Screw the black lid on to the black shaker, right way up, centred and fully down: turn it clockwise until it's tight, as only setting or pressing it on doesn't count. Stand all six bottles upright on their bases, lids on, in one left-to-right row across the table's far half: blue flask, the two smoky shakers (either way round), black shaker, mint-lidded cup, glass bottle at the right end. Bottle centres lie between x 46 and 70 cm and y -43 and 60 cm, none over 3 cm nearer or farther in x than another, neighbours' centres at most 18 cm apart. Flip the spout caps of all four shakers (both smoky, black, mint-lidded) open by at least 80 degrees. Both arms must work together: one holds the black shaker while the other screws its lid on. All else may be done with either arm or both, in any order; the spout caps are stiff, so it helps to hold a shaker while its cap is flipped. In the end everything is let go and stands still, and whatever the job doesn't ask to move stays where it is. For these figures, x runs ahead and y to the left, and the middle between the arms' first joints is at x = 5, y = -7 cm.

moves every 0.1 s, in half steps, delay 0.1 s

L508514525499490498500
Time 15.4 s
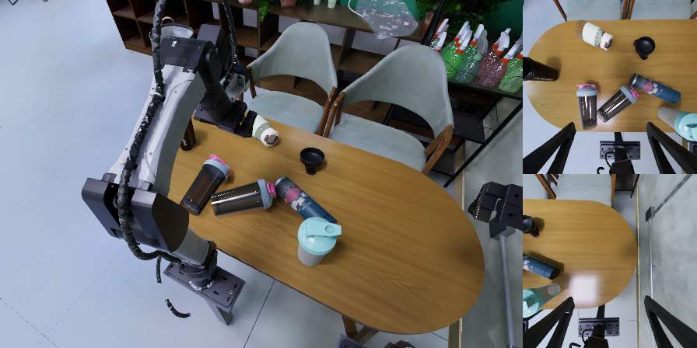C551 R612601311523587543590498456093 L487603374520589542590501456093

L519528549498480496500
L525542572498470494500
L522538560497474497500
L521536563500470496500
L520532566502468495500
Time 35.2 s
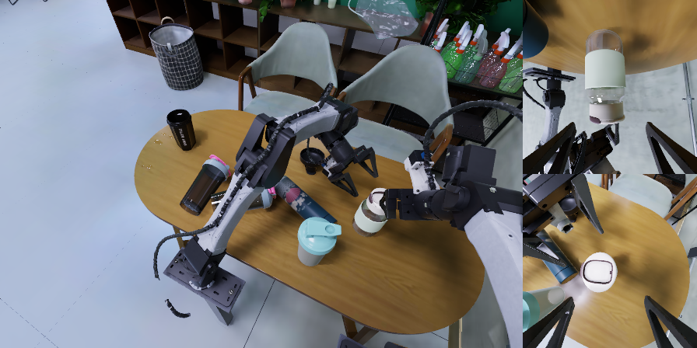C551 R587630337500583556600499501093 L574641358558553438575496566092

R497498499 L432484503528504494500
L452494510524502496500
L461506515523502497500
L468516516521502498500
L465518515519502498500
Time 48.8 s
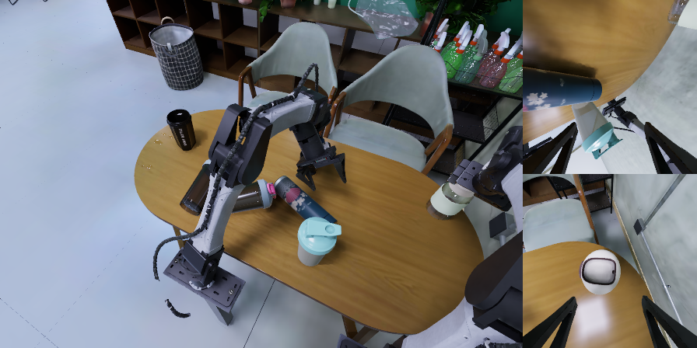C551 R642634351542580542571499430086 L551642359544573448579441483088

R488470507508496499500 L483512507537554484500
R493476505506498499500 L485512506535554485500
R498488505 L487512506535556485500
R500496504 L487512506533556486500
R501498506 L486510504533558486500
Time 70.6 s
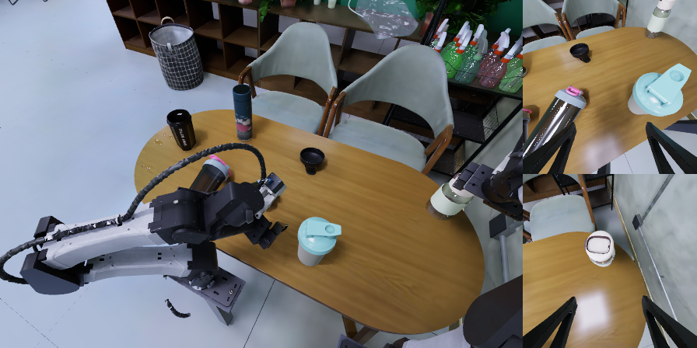C551 R634624339540582542573499431087 L511634331562560550563500422092

L509534461501498508500
L514538461504492505500
L517540464507486501500
L520540461509486501500
L522536471515476494500
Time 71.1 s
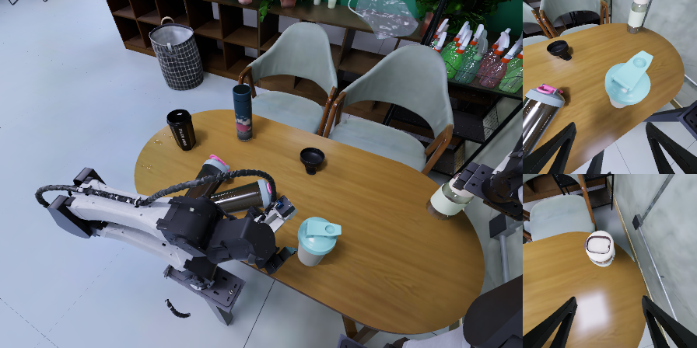C551 R634624339540582542573499431087 L517638316567561542554498416092

L524526481517468484500
L526524484517468479500
L516516497515472480500
L514512507516470476500
L513508510520470476500
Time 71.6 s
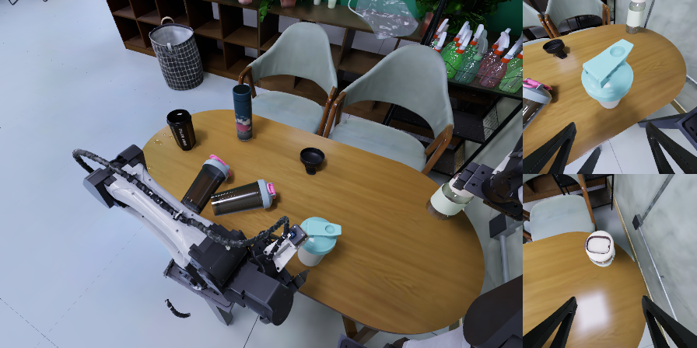C551 R634624339540582542573499431087 L523643308566555551561500421092

L513512510522472480500
L511512510523474482500
L506502513517480484500
L506494515518480481500
L507496517523480482500
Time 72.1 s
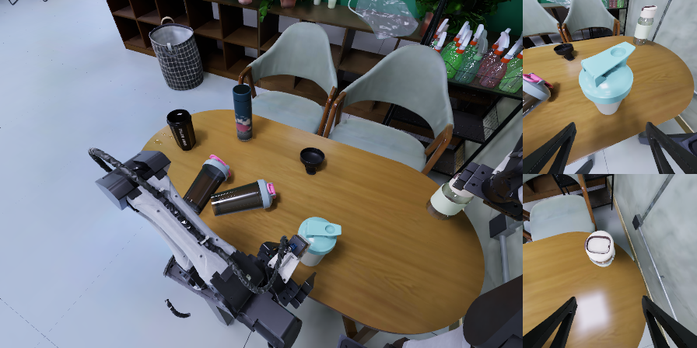C551 R634624339540582542573499431087 L526646307564547561570499428092

L510500518527478482500
L510500518529480481500
L505494515524486485500
L499488513519492489500
L497486512515496494500
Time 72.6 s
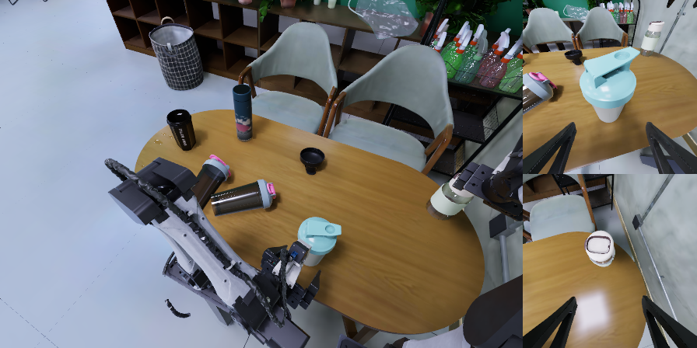C551 R634624339540582542573499431087 L528648308560536572577497437092

L494490511516498497500
L494492511516498502500
L494492511516498502500
L493496509515498504500
L495498509512500503500
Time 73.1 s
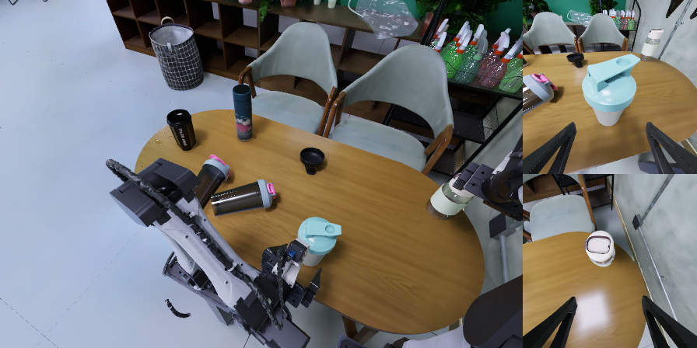C551 R634624339540582542573499431087 L528647308560532574578496438092

L496498506508500503500
L497500503
L496502502
L498504501
hold
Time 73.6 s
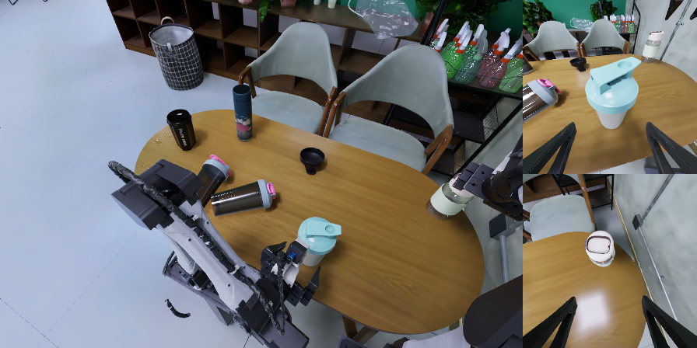C551 R634624339540582542573499431087 L528646309559529575579500438092

hold
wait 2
L512510512
L523516523
L532522534
L542520532
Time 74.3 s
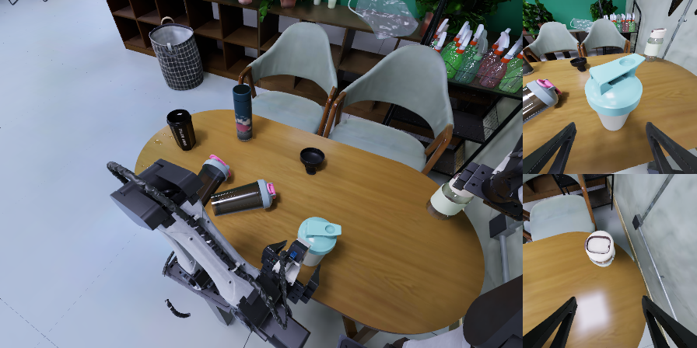C551 R634624339540582542573499431087 L528648312558529576579502439092

L550520526494506496500
L556520524494508496500
L553514516493508494500
L550508511492510492500
L541506504493510494500
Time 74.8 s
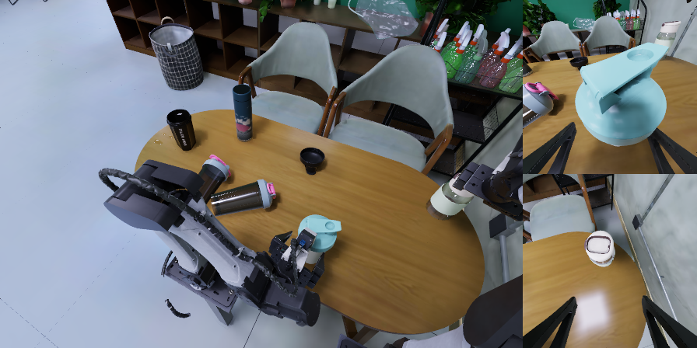C551 R634624339540582542573499431087 L534653320556529578580504440092

L532504504493508494500
L526502500493508494500
L520504500495506493500
L515504500496506495500
L513502499494504496500
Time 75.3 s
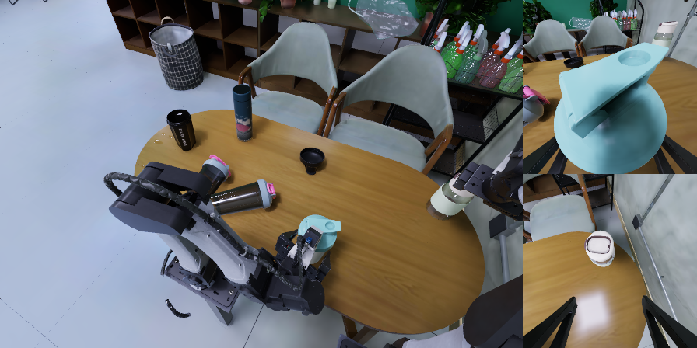C551 R634624339540582542573499431087 L537654321558529576579503439092

L512500497494504496460
L510498498494504496460
L510498498494504496471
L510498498494504496472
L509498496494504496472
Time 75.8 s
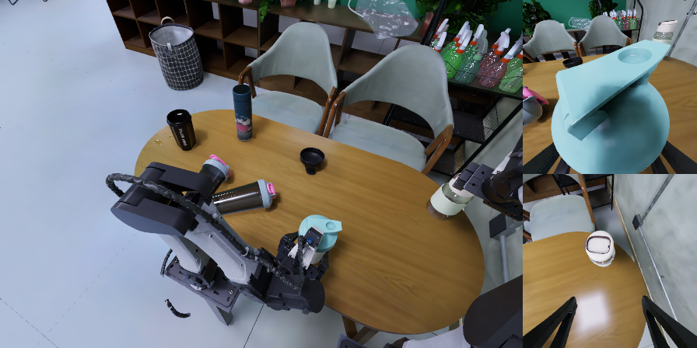C551 R634624339540582542573499431087 L538655322558529576579503438081

L507484497496504495490
L505468496496502495490
L503440497
L500416500
L503430501
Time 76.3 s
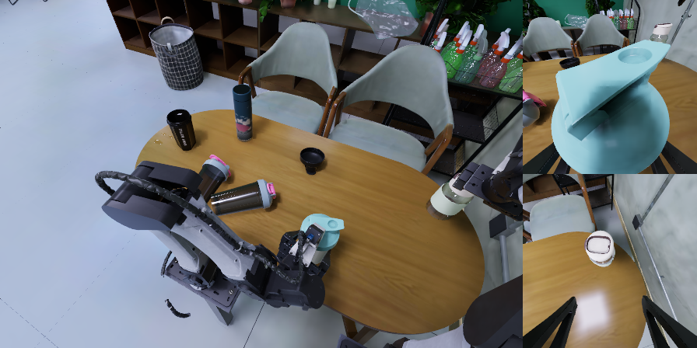C551 R634624339540582542573499431087 L539650321561530573577500436081

L497460503
L492492506505498507490
L493496505504496505490
L497492503
L499490503
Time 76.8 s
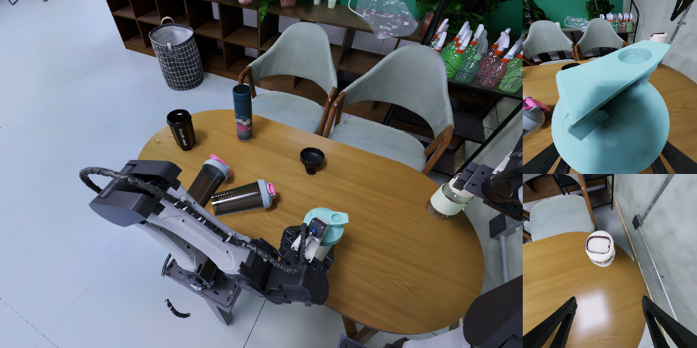C551 R634624339540582542573499431087 L539645321561531573577500436081

L501488502
L503486501
L501488502
L499492503
L499496503
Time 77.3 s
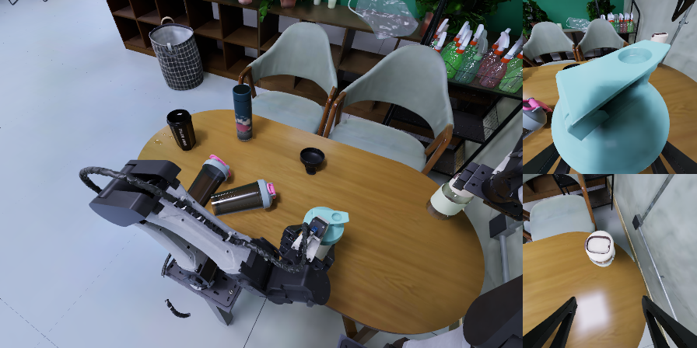C551 R634624339540582542573499431087 L539644321560530574578501437081

hold
hold
hold
hold
L519478509495516504490
L538456518491530510490
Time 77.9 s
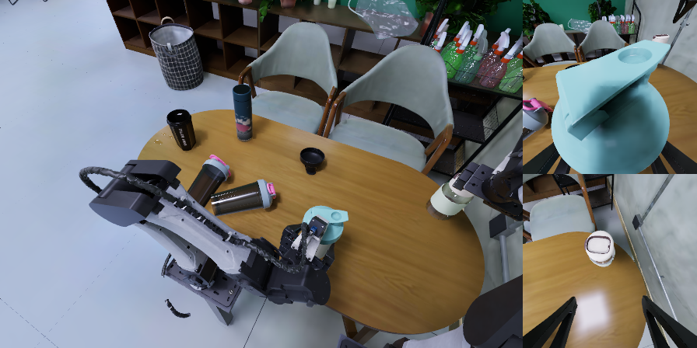C551 R634624339540582542573499431087 L539643321559530575578501437081

L563450530489536509490
L583454525492540508490
L593474519496544511490
L597488519498544512490
L600488520498544505490
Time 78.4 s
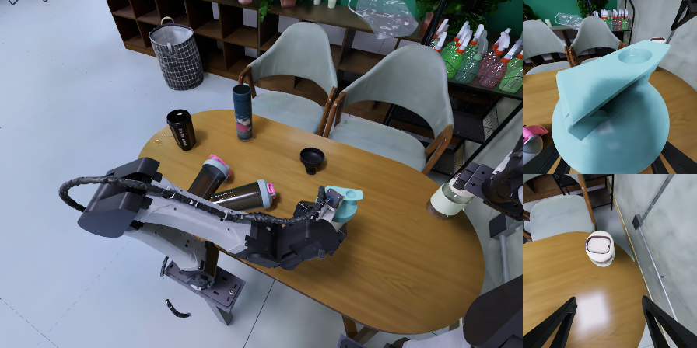C551 R634624339540582542573499431087 L548636332564537567572501430081

L603482521498542501490
L604478523498542496490
L604476525499542494490
L601476526501542491490
L599478527502544490490
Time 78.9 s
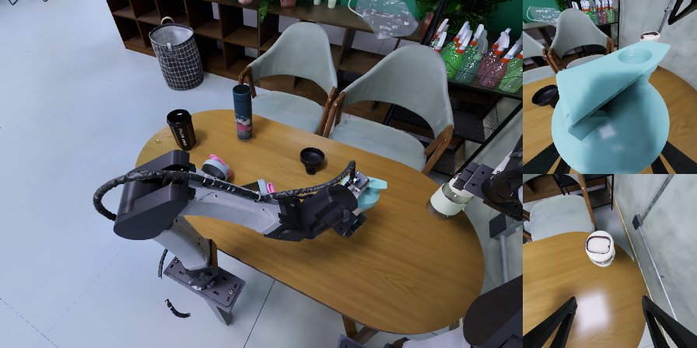C551 R634624339540582542573499431087 L563637342571542556561503421081

L599476527502544488490
L599474527503544488490
L600474529503544486490
L598478530503546486490
L596480530503546486490
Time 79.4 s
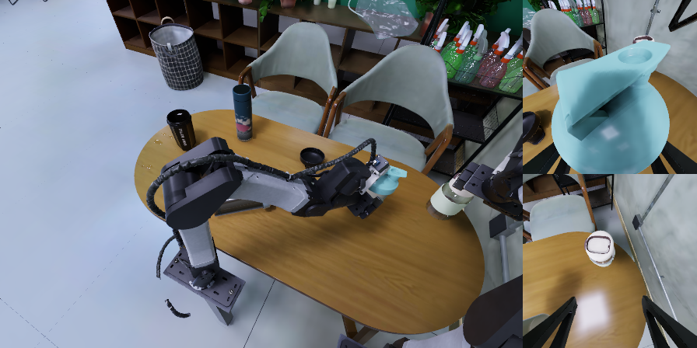C551 R634624339540582542573499431087 L578637352579543544548502412081

L593484529503546486490
L591484528504548485490
L588486527504548485490
L586492528504552485490
L582496528503554486490
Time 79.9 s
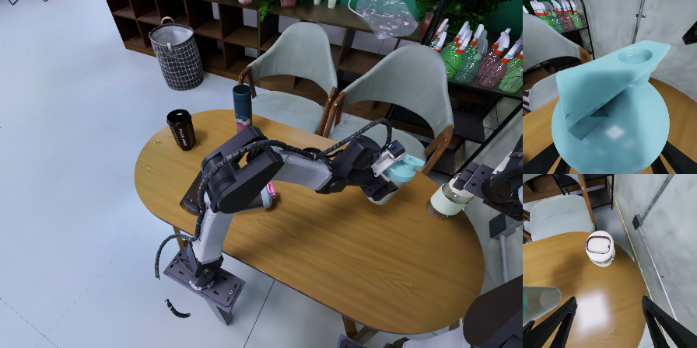C551 R634624339540582542573499431087 L594638364587540528531500405081

L576504524502552488490
L570516520502556488490
L565526515500562489490
L551534506500562489490
L533540496498560490490
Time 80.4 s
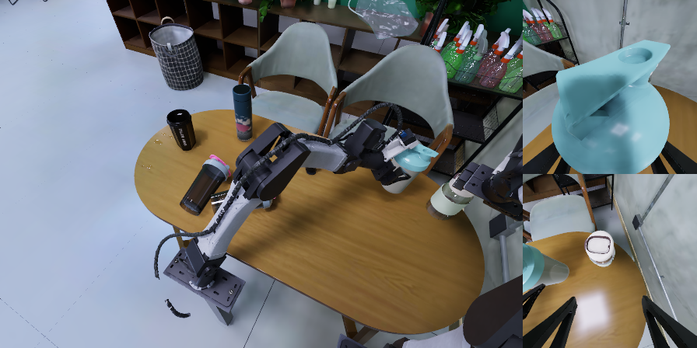C551 R634624339540582542573499431087 L609641375593535507508499400081

L515544480499552492490
L509542470498546490490
L503526466499536492490
L501522471501528491490
L500514480502522490490
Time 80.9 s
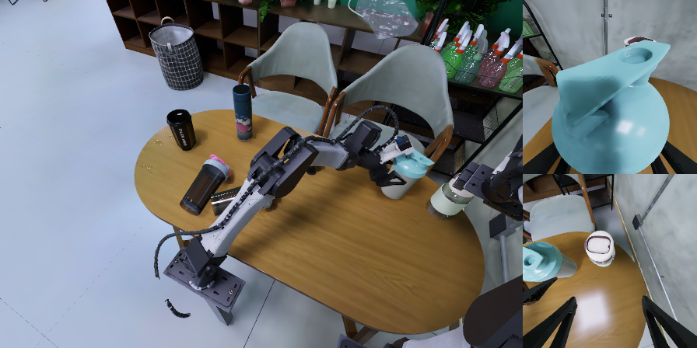C551 R634624339540582542573499431087 L612651376593534489489496401081

L500514485502518488490
L501516487502516488490
L500516489502516490490
L499518487502514490490
L496520486501514491490
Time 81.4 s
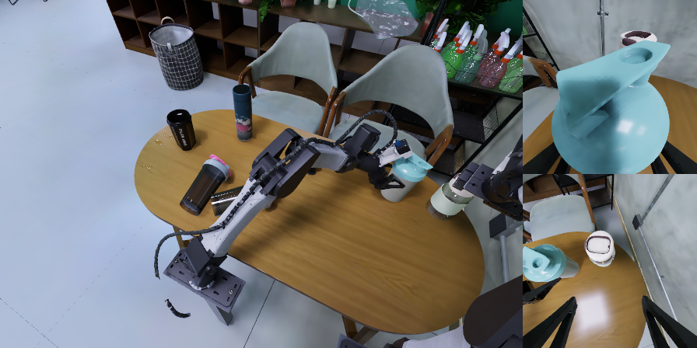C551 R634624339540582542573499431087 L612653375593533487487497401081

L496524486501514491490
L494528487499514494490
L494528485499514494490
L492528486498514496490
L491526484498514496490
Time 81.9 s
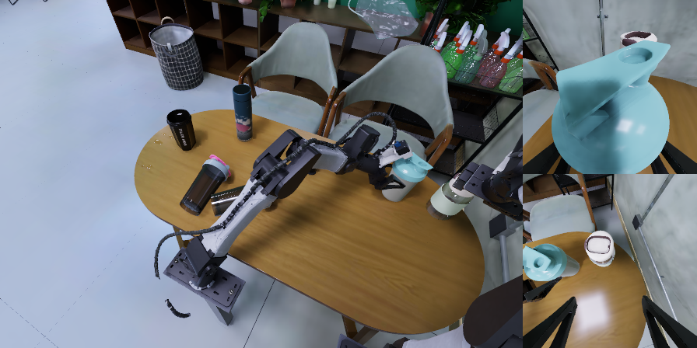C551 R634624339540582542573499431087 L613654376594531487486499401081

L491526484497514497490
L491526484497514499490
L491526484497514499490
L491526484497512499490
L492524486496508502490
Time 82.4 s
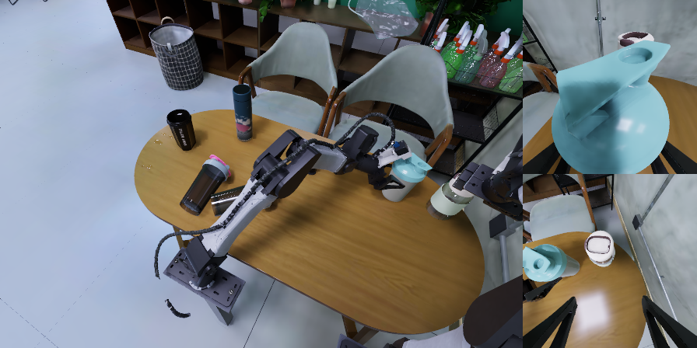C551 R634624339540582542573499431087 L612654375594529484484500401081

L494524487494506502490
L497522488493504505490
L497522488492502508490
L496522491492500508490
L495522493492500508490
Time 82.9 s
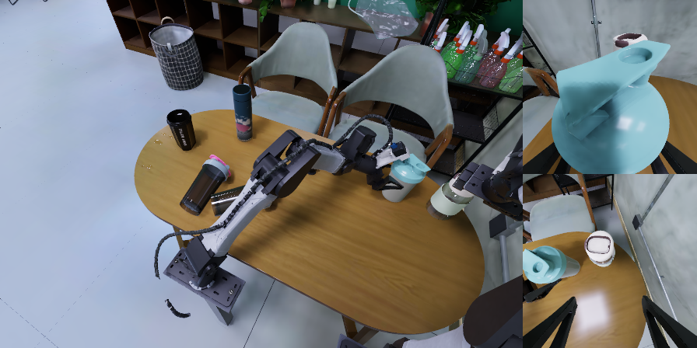C551 R634624339540582542573499431087 L612654375595527482480502402081

L496522495492498508490
L496520495494498507490
L496520495494498507490
L495520498494498507490
L495518498494498507490
L495518498494498507490
L495518498494498507490
L495518498494498507490
L497518497494498507490
L495518498494498507490
L495518498494498507490
L495518498494498507490
L495518498494498507490
R494498516503484501467 L495508498494498507490
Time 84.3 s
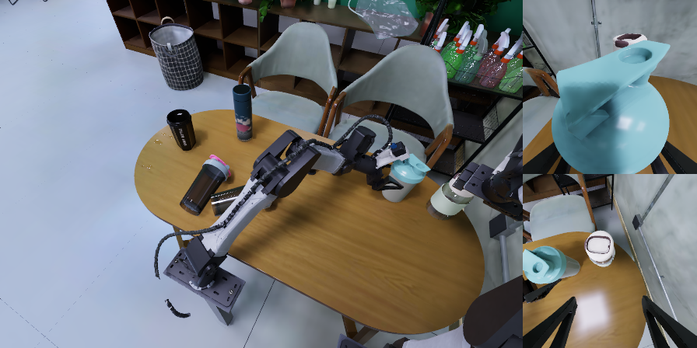C551 R634624339540582542573499431087 L612654375595527482480502402081

R485496531504468500467 L495496498494498507490
R479494542506454499482 L495498498494498507514
R476494552508446499500 L497498497494498507505
R476494556510444498500 L497498497494498507511
R476492560512442497500 L511456510511500491500
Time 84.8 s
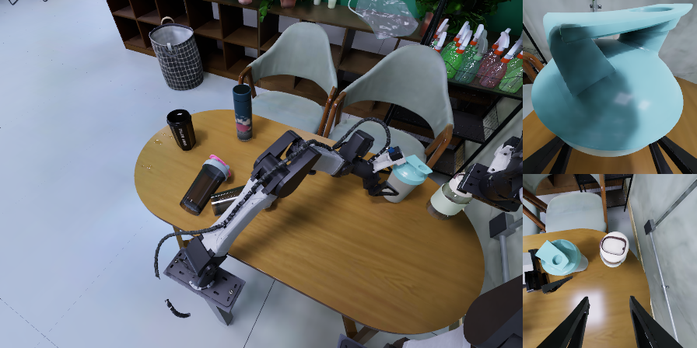C551 R631624343530581550584502446054 L609662373591535479482490402088

R476488560514440496500 L502410521519500479505
R475486559515440495500 L487382530525500472500
R474488557515442495500 L464366533527500471500
R481490541512456497500 L476352536530502468500
R487490530510472498500 L500342539532504462500
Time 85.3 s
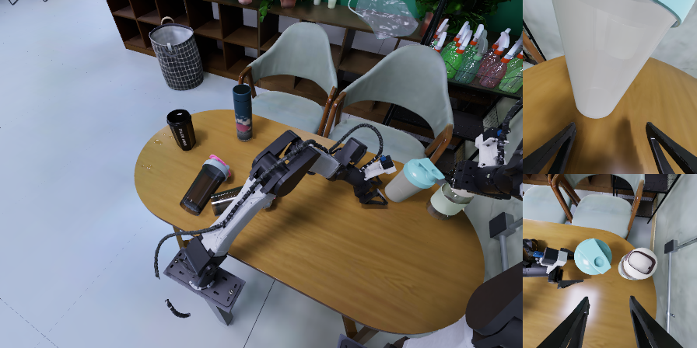C551 R626624350514578561596504473054 L604669371588542477484481403092

R495490518506484498500 L518354531534506462500
R491490525508476499500 L498360525531506465500
R492492527508476499500 L491360525530506468500
R485496535510464498500 L481360528531500461500
R479502537510456498500 L482360534532494453500
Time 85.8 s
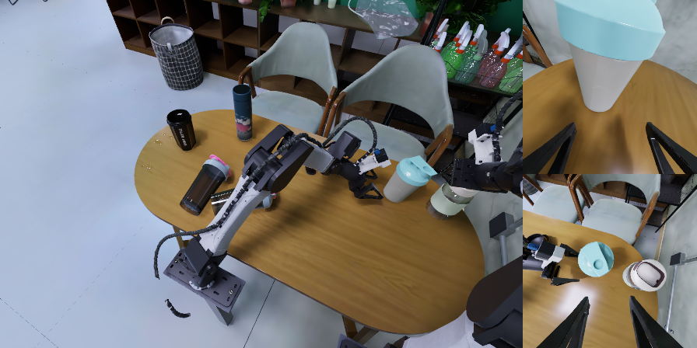C551 R624623354505576565599504489054 L598664373589541478485481403092

R474502542514448498500 L491388525532490447500
R473506542514442498500 L508404523532486443500
R474508535514446498500 L520408522533484440500
R475508528513452501500 L528404525534484442500
R476508519512460502500 L530408529535484446500
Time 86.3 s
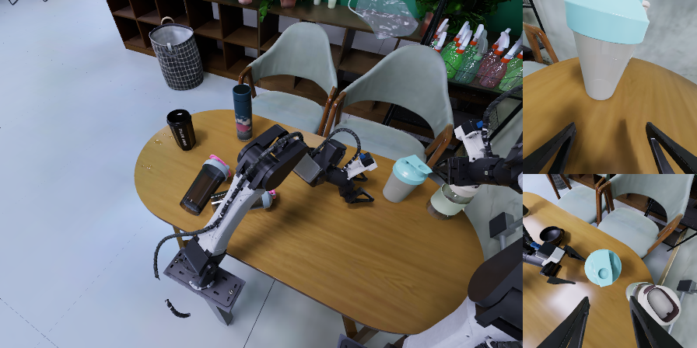C551 R621625360489572569599501514054 L591667372593534484490482402092

R479504516510466502500 L527418523531488452500
R483502512505476502500 L527422517529488455500
R488500507503484503500 L527420517529488455500
R490502502502490506500 L527420517529486455500
R490502502501492506500 L527420517529486457500
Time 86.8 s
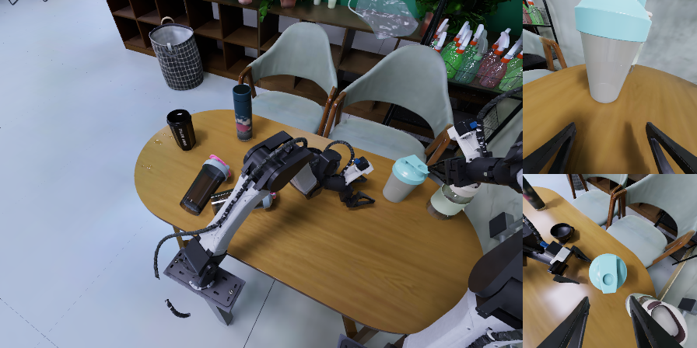C551 R619625363479568570595499530054 L592669373597523493497485401092

R492502501501494506500 L524420516527486458500
R492504501499494507500 L522416516526488460500
R494504502500496504500 L518416516524492466500
R496504502 L515420515524494470500
L513420514523496473500
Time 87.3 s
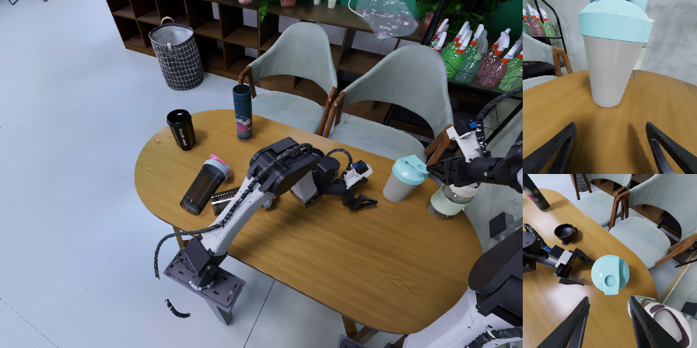C551 R618626363476568570594500533054 L594669373599515500502488401092

L514422513523498473500
L514422513523498473500
L514424512522498475500
L513432510519498479500
L512440508516500482500
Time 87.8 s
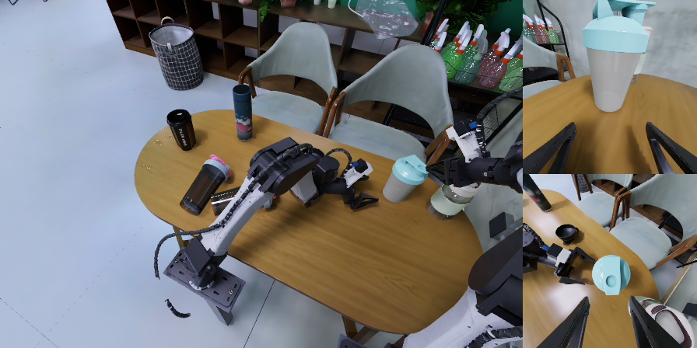C551 R618626363475567570594501533054 L594667373599510502503491400092

L509450507513500486500
L504462505510500489500
L501474502506500493500
L500482500
L500488500
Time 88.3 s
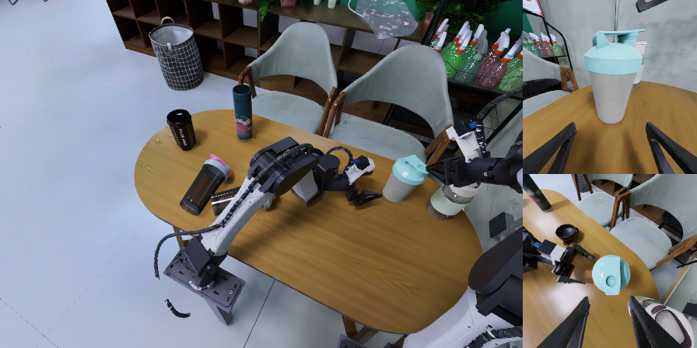C551 R618626363475567570594501533054 L596661374600503503503497400092

L500490500
L500492500
L500492500
hold
hold
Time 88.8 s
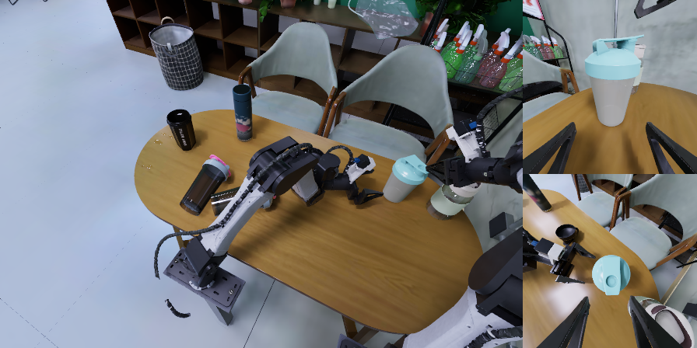C551 R618626363475567570594501533054 L596660374600502503503498400092

L498506501
L498506501
L498506501
L498506501
L498506501
L498506501
L500506500
L499506498
L530508498
L556510498
L572510495
L569534494
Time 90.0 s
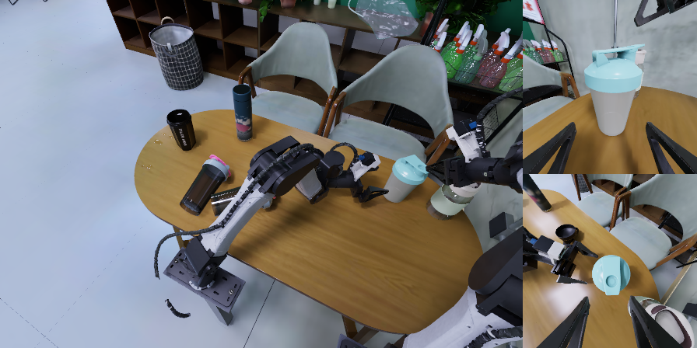C551 R618626363475567570594501533054 L600655374600499502502500400092

L553564497494498511500
L538574503492498512500
L532566504492498512500
L527556502493498509500
L523548499494498507500
